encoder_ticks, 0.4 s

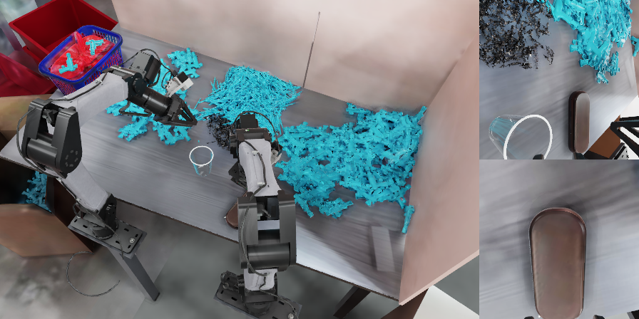R joints 29 85 64 -63 5 43, 242 -107 114, 13 -2 -99, -24 -97 -1, 40. L joints 2 86 65 -47 48 -5, 328 125 181, 29 -72 -64, -16 -69 71, 20. Camera -234 -290 1001, 51 24 -83, 42 -91 0
2377,3013,2777,1333,2109,2535,40,2076,3021,2792,1514,2591,1990,20

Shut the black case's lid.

2374,3006,2780,1320,2116,2525,40,2076,3021,2792,1514,2591,1990,20
